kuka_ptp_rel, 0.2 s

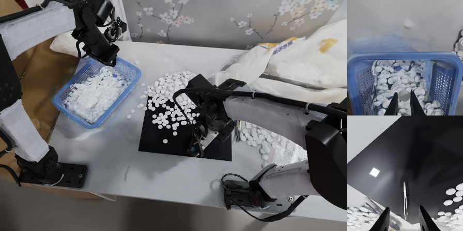R joints 44 83 45 -51 9 -102, 180 -174 40, 13 -9 -99, 56 83 0, 37. L joints -17 106 84 -58 3 10, 369 191 101, 17 -9 -98, -46 -89 0, 15. Camera -106 -81 704, 44 6 -90, 11 -99 -1

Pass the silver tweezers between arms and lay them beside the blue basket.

R: PTP_REL {A1 -0.11, A2 0.86, A3 -0.99, A4 1.80, A5 -0.08, A6 -0.17}
R: GRIP(36.2)
L: GRIP(9.1)
